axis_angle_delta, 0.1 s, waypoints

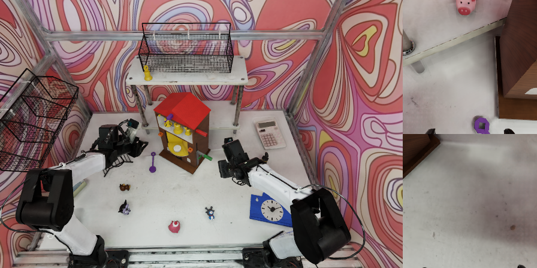R 327 -179 100, 56 9 -83, 18 -98 2, 58. L 443 204 124, 69 -42 -59, -50 -87 2, 46. Camera -123 -58 873, 63 -1 -78, -2 -100 -1

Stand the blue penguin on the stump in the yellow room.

right position: 9.0 -1.6 2.6; rotation: 0.19 -0.97 0.16 15.0; gripper: 5.8
left position: -3.5 -2.2 4.2; rotation: -0.43 -0.89 -0.11 17.3; gripper: 4.6
